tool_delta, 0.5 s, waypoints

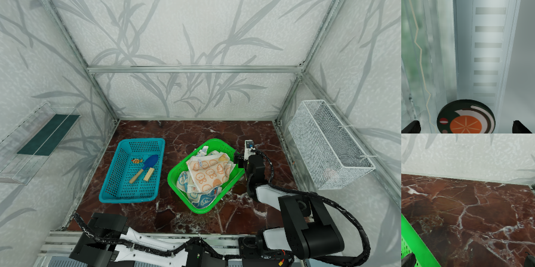R 217 682 454, 6 29 96, 99 -11 -4, 92. L -33 800 17, 2 100 1, -1 1 -100, 78. Camera 820, -2 77 64, 100 2 0

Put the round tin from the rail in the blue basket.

R500500500500500500500 L490498509500497501479
